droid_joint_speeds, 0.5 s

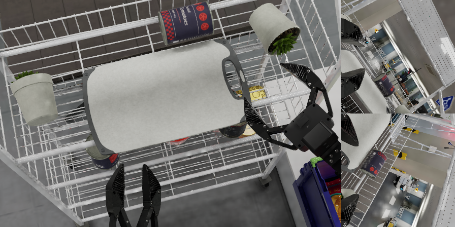R joints 22 -31 10 -110 -2 -2 4, 489 -199 163, 92 35 -15, 39 -84 38, 91. L joints 23 16 -25 -86 -35 -26 34, 389 75 121, 95 -26 17, -14 -84 -53, 46. Camera 153 70 1093, 31 -9 -95, -28 -96 0

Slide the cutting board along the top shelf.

[-0.33, -0.12, 0.16, 0.08, 0.20, 0.26, 0.17, 0.00, -0.20, 0.01, -0.27, 0.18, -0.38, 0.27, 0.18, 0.51]
